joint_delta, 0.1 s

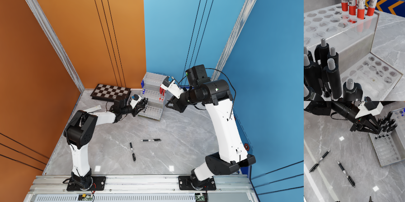R joints 19 87 125 -91 -24 -28, 264 -138 397, 36 56 -74, 83 -56 -3, 27. L joints -23 115 67 28 38 11, 452 7 131, 44 -84 -32, -88 -48 5, 20. Camera -126 -55 878, 65 0 -76, 0 -100 0

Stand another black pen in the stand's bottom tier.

R500500500500500500501 L512465475500510509499
